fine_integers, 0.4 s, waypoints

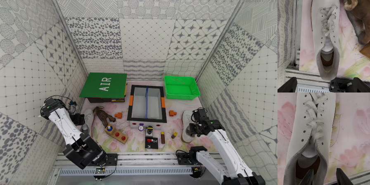R 158 -336 122, 27 -24 -93, -14 -97 20, 37. L 173 460 200, 18 2 -98, 14 -99 0, 85. Camera -132 80 886, 63 -2 -77, -1 -100 2
15751,-33571,12159,28817,-1584,4245,3660,17261,46000,20008,-31094,-2256,-2882,8494

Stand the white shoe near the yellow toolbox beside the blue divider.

16271,-34065,9669,28917,-1419,4152,3615,17276,46013,20006,-31106,-2254,-2886,8548
